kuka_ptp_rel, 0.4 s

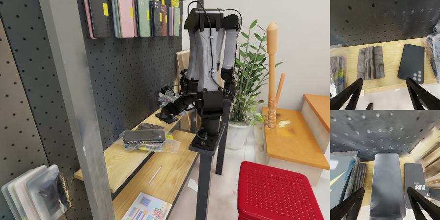R joints -3 90 6 43 3 3, 282 -268 100, 74 -9 -67, -13 -99 -1, 91. L joints -54 107 20 33 -33 -36, 254 65 77, 74 -9 -67, -13 -99 -1, 92. Camera -101 809 448, 40 -83 -39, -90 -43 -1

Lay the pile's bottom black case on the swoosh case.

R: GRIP(92.0)
L: PTP_REL {A1 -0.14, A2 8.20, A3 5.62, A4 5.96, A5 5.33, A6 6.49}
L: GRIP(92.0)
